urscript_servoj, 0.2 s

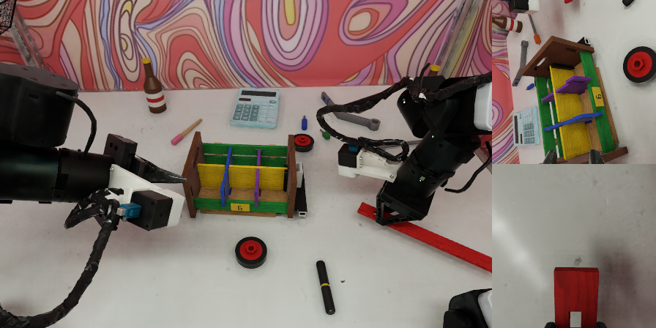R joints 5 74 44 -52 -10 -51, 220 -258 55, 11 18 -98, 83 -56 -1, 24. L joints -47 47 37 -25 12 77, 169 72 183, 39 -73 -56, -58 28 -76, 22. Camera -127 -34 495, 74 2 -68, 0 -100 -3
servoj([0.0796, 1.2952, 0.7709, -0.9066, -0.1715, -0.8877]) # right
rq_move(192) # right
servoj([-0.8161, 0.8131, 0.6422, -0.4359, 0.2093, 1.3360]) # left
rq_move(197) # left

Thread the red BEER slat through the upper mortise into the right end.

servoj([0.2375, 1.3601, 1.0539, -1.2273, -0.2475, -0.6852]) # right
rq_move(255) # right
